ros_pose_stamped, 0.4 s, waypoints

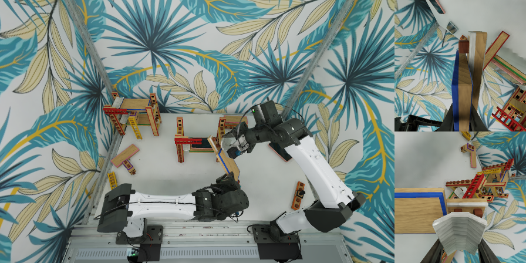R 275 -70 347, 28 66 -70, 53 50 69, 43. L 178 -83 243, 85 -38 -37, 8 78 -62, 16. Camera -114 65 896, 62 -2 -78, -1 -100 2
right_pose: {position: {x: 0.2755, y: -0.0702, z: 0.3466}, orientation: {x: 0.314, y: 0.866, z: 0.389, w: 0.023}}
right_gripper: {position: 0.0430}
left_pose: {position: {x: 0.1780, y: -0.0826, z: 0.2434}, orientation: {x: -0.126, y: 0.817, z: -0.304, w: 0.473}}
left_gripper: {position: 0.0157}

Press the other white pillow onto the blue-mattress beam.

right_pose: {position: {x: 0.2747, y: -0.0683, z: 0.3420}, orientation: {x: 0.314, y: 0.868, z: 0.384, w: 0.019}}
right_gripper: {position: 0.0000}
left_pose: {position: {x: 0.1780, y: -0.0825, z: 0.2437}, orientation: {x: -0.127, y: 0.817, z: -0.305, w: 0.473}}
left_gripper: {position: 0.0000}
